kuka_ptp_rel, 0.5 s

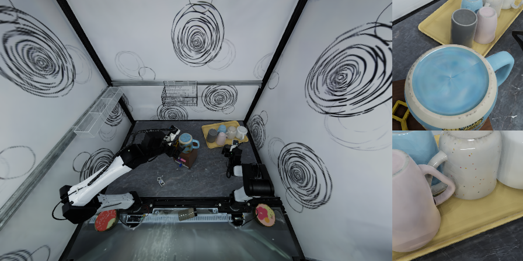R joints -3 87 18 47 5 6, 373 -338 92, 92 -13 -37, -16 -98 -6, 95. L joints -49 70 79 -42 -6 -4, 253 39 337, 62 -56 -55, -67 -74 0, 94. Camera -121 -57 892, 64 -1 -77, -1 -100 1

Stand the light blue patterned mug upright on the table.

L: PTP_REL {A1 1.33, A2 5.73, A3 -2.80, A4 8.56, A5 1.11, A6 0.71}
